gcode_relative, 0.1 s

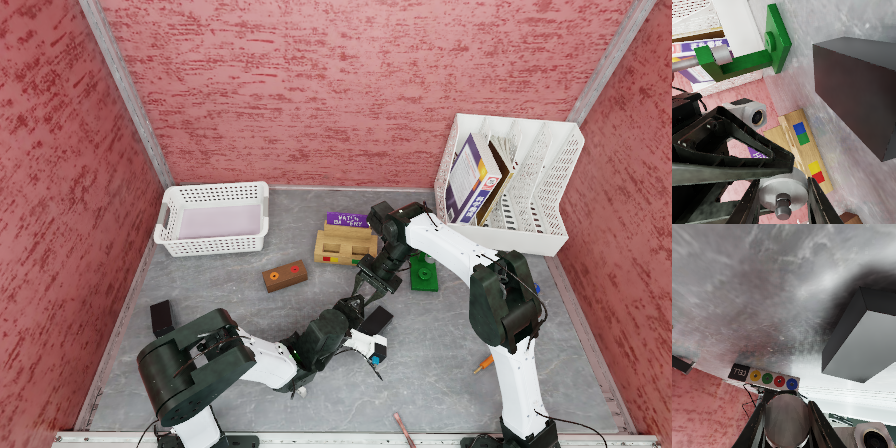R 308 -5 94, -33 48 -82, -58 -79 -23, 33. L 292 6 94, 81 -49 -34, -15 37 -91, 33. Camera -128 71 884, 64 -2 -77, 0 -100 2

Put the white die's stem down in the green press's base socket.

T1 G91 G1 X0.1 Y0.4 Z-0.2 A0.2 B-0.1 C0.0 S0.0
T2 G91 G1 X0.0 Y0.0 Z0.0 A0.0 B0.0 C0.0 S50.5
